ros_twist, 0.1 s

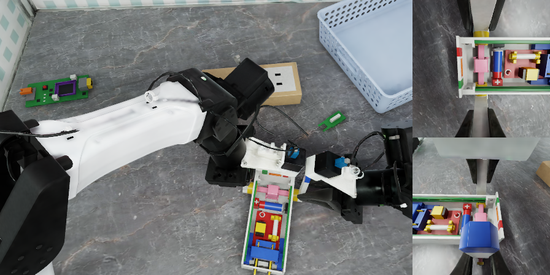R 247 -99 47, 12 86 -49, 99 -13 2, 21. L 263 12 73, -5 -25 -97, -99 14 1, 16. Camera -1 5 713, 47 11 -88, 6 -99 -9

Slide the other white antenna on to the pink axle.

right_twist: {linear: {x: 0.002, y: -0.001, z: -0.005}, angular: {x: 0.00, y: 0.00, z: 0.00}}
right_gripper: {position: 0.032}
left_twist: {linear: {x: 0.000, y: 0.000, z: 0.000}, angular: {x: 0.00, y: 0.00, z: 0.00}}
left_gripper: {position: 0.006}
